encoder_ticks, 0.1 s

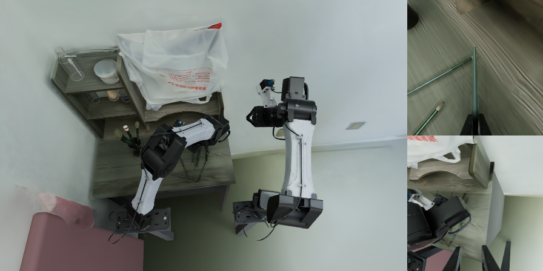R joints -13 70 80 -75 -31 -9, 268 -201 270, 47 43 -77, 16 -90 -40, 23. L joints -48 123 85 -65 -42 -110, 321 51 42, 38 58 -72, 84 -54 1, 8. Camera -152 -14 965, 47 -2 -88, -8 -100 -2
1902,2845,2956,1198,1692,1941,23,1507,3448,3013,1312,1572,798,8

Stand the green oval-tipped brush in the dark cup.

1902,2845,2956,1198,1693,1941,24,1542,3400,2937,1318,1468,819,1
